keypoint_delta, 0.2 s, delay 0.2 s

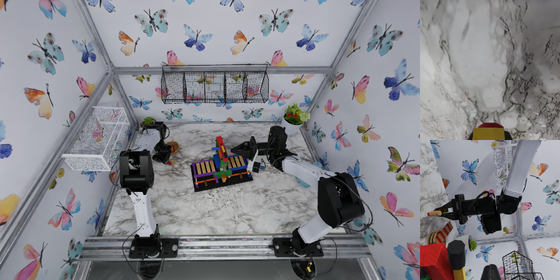R 101 614 439, -100 4 -5, -5 -99 16, 0. L -242 819 515, 2 100 -1, 28 0 96, 19. Camera 881, 0 78 63, 100 0 0

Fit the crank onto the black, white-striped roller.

R500504501500502499500502502 L500487481495499478506499515
